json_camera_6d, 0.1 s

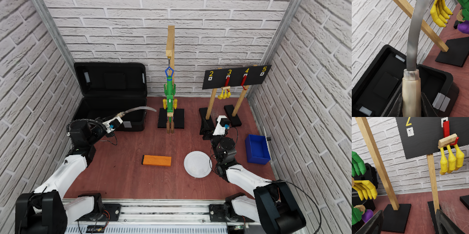R 166 17 825, -16 -83 54, 95 1 30, 73. L -283 1 821, 50 -59 63, 52 79 32, 22. Camera 904, 1 -62 -79
{"right": {"position": [0.166, 0.017, 0.825], "rotation": [0.255, -0.562, -0.787, 0.953, 0.008, 0.303], "gripper": 0.073}, "left": {"position": [-0.283, 0.001, 0.821], "rotation": [0.692, -0.167, -0.702, 0.518, 0.792, 0.323], "gripper": 0.022}}

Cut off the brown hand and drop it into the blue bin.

{"right": {"position": [0.147, 0.046, 0.827], "rotation": [0.264, -0.655, -0.708, 0.957, 0.087, 0.275], "gripper": 0.074}, "left": {"position": [-0.283, 0.000, 0.820], "rotation": [0.692, -0.166, -0.702, 0.519, 0.791, 0.324], "gripper": 0.000}}
